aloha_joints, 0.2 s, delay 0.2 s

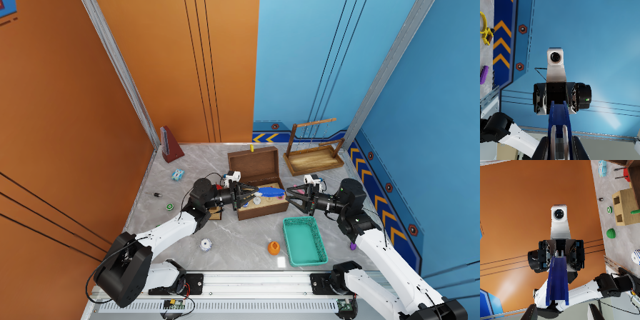R joints 12 50 36 4 -59 89, 227 -110 278, 32 94 -10, -18 -5 -98, 41. L joints -32 74 36 42 49 -102, 243 8 274, 17 -98 4, 16 7 98, 19. Camera -127 59 879, 65 1 -76, 0 -100 -1
[-0.554, 1.286, 0.622, 0.735, 0.852, -1.788, 0.20, 0.207, 0.881, 0.623, 0.073, -1.028, 1.556, 0.44]

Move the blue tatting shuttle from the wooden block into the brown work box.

[-0.554, 1.286, 0.622, 0.735, 0.852, -1.787, 0.00, 0.342, 0.932, 0.632, 0.164, -0.899, 1.595, 0.44]
